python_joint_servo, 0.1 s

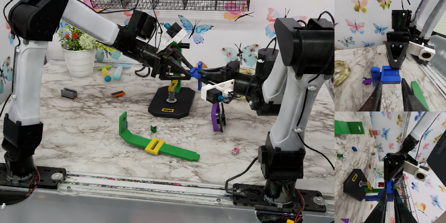R joints 8 79 14 65 -60 -88, 258 -113 191, 36 93 1, 1 -2 100, 14. L joints -36 106 70 0 63 33, 279 -75 189, -21 -94 -28, -97 23 -1, 35. Camera -722 -154 617, 87 12 -48, 14 -99 0
right.servo_j([0.141, 1.380, 0.252, 1.129, -1.043, -1.545])
right.gripper.move(0.014)
left.servo_j([-0.621, 1.855, 1.225, 0.007, 1.093, 0.571])
left.gripper.move(0.035)

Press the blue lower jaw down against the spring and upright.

right.gripper.move(0.000)
left.gripper.move(0.024)
